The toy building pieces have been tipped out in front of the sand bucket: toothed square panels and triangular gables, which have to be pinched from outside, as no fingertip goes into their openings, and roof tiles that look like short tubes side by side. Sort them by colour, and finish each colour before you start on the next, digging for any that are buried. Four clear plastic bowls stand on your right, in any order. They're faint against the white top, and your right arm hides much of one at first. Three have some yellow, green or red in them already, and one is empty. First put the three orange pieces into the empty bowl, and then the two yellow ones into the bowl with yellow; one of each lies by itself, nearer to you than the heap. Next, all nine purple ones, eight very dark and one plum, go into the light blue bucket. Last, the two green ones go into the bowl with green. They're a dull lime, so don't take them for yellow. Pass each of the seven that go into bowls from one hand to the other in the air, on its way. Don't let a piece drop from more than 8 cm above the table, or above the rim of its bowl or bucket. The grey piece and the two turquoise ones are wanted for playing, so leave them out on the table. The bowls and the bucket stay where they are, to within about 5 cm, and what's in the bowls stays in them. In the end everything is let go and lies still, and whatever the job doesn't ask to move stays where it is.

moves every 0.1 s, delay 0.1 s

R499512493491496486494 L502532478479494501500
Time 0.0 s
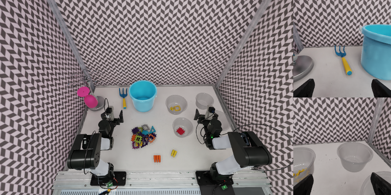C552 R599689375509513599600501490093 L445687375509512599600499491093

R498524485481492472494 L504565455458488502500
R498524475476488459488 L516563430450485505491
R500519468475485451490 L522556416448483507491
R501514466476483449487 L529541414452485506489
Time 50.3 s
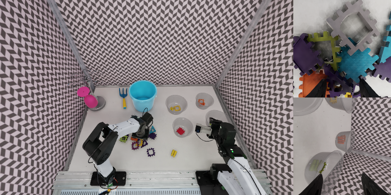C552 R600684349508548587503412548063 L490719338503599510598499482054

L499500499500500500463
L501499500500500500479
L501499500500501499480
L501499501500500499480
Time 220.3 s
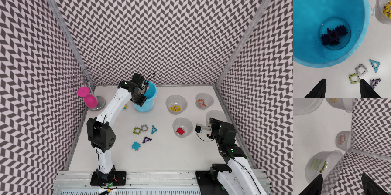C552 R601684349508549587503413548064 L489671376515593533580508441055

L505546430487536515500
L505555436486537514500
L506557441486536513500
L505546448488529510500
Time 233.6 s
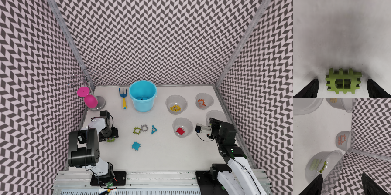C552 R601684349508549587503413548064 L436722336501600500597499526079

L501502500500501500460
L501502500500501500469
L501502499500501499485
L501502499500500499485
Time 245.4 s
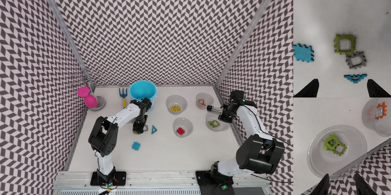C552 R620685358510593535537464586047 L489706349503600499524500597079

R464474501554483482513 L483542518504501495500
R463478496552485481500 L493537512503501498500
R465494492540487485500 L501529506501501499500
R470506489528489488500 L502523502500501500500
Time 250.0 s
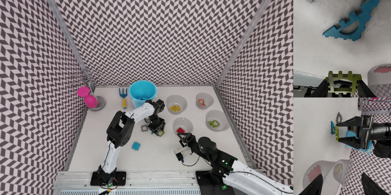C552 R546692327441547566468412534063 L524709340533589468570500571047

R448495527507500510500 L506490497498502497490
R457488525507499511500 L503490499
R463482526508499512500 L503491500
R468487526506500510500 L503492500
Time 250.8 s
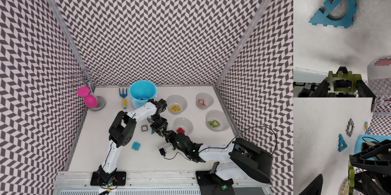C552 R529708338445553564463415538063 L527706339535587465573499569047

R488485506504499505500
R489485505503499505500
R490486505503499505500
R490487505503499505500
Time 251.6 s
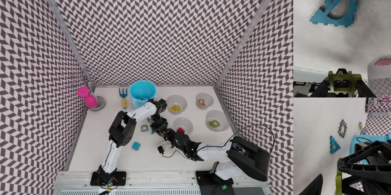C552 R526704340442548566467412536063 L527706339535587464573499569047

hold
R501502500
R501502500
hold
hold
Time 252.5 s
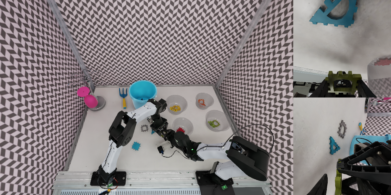C552 R526704340442548566467412535039 L527706339535587464573499569047

R503503499500500499470
R503504499500500499481
hold
R501501499
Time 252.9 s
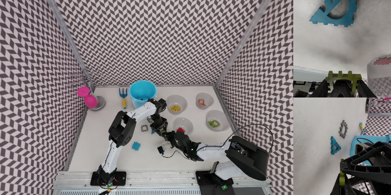C552 R526705340442549566467413535004 L527706339536586464573499569048

R501501499
R502502499 L500501501501500500520
R502502499 L500501501501500500520
R501502499 L492492505502502502516
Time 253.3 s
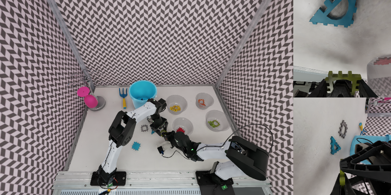C552 R526705340442548566467412535004 L527706339536586465573498569058

R501502499 L483483507502504504500
R516512486494501493496 L461476511513510506500
R531522473488501487496 L441474512523516509500
R541503467481503485496 L420475506530519512500
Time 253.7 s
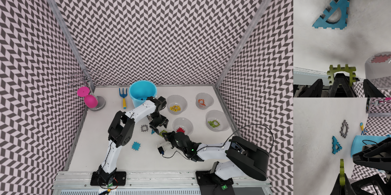C552 R528706339443551565465414537004 L523702342532590470576495564066

R543481466477505486496 L412474502534522514500
R545459480477511492496 L411478496533523515500
R550452491476515496496 L414482495532522516500
R564474500473520495496 L429487493524516513500
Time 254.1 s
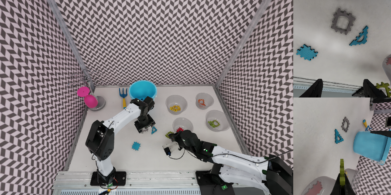C552 R537693334448559561465419548004 L497694340518598495587487547066

R572492503472522494496 L444490492518510509500
R576505502471523494496 L467496497511506506500
R575505501472522495496 L482501500505504504500
R574500503474523496496 L492504502502503503500
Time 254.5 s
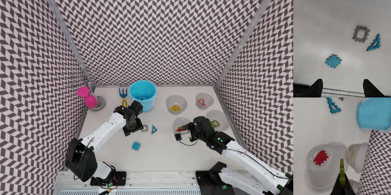C552 R560685341467573560481432571004 L481689336510599511592486536066

R573499504474522496496 L495505501501502503500
R573500504474522496496 L495505501
R573500503474523496496 L495504501
R572498503474523496496 L496503501
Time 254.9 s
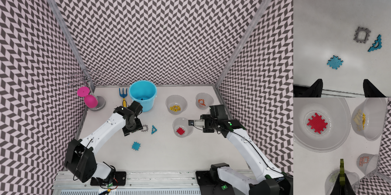C552 R587684349488586550505450586004 L480690336509599512593487534066

R571497504475524496496 L498502501
R570500510479523496496 L498502500
R569504514482522496496 L499501500
R552520515488516497496
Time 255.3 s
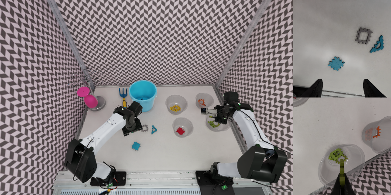C552 R611683358503594534529466589004 L480690337508599512594488533066

R536532516494511497496
R516543507497505499496
R506547504498502500496
R500545495495501501496
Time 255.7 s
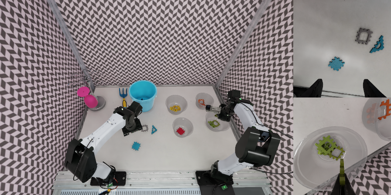C552 R623694363509596527538471588004 L480691337508599512594488533066

R498540490493501502496
R498524490494501501496
R499511492496501501496
R499503494497501500496
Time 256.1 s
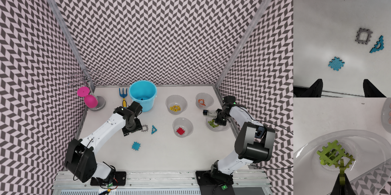C552 R623705362508597524539475589004 L480691337508599512594488533066

R499502493497501500496
R499502492496501501528
R499501490496501501528
R495491481492501502520
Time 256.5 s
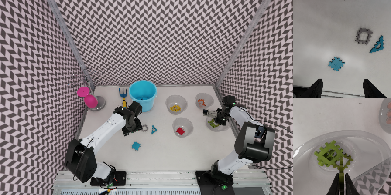C552 R623705363508597525538474589021 L480691337508599512594488533066

R492480472488501503500
R492459472490501503500
R493440477494500502500
R495435474498500500526
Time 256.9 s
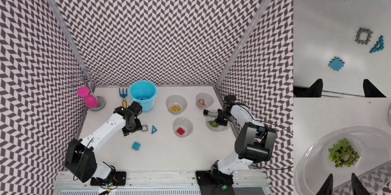C552 R622701358506598517539482590031 L480691337508599512594488533066

R497440467500499500526
R498457464500500500532
R500468468501501500518
R499480480501500500510
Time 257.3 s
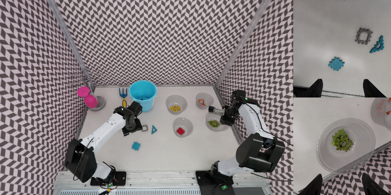C552 R622684353508597521541478589070 L480691337508599512594488533066

R498488488
R497493492
R497495493
R497495493
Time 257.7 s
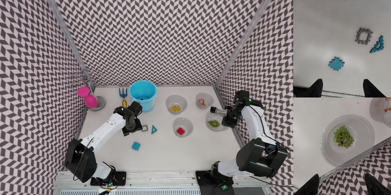C552 R623681350509597522541476588075 L480691337508599512594488533066

R497494494
R497494495
R497495497
R498496499
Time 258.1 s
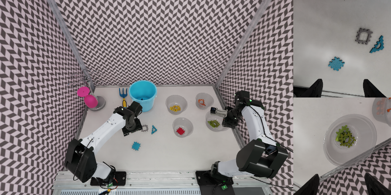C552 R622681349508597521540478589075 L480691337508599512594488533066

R499497501
R500498502
R500498502
hold
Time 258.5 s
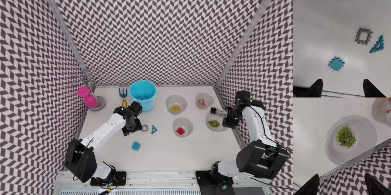C552 R622680348508597521540477589075 L480690337508599512594488533066

hold
hold
hold
hold
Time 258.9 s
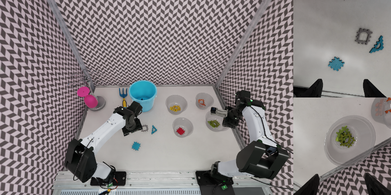C552 R622680348508597522540477589075 L480690337508599513594488533066

hold
hold
hold
hold
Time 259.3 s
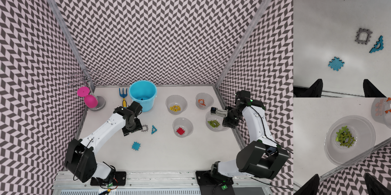C552 R622680348508597522540477589075 L480690337508599513594488533066

hold
hold
hold
hold
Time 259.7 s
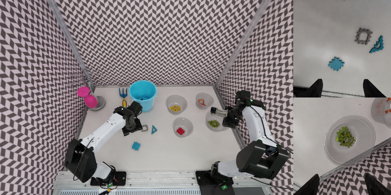C552 R622680348508597522540477589075 L480690337508599513594488533066

done
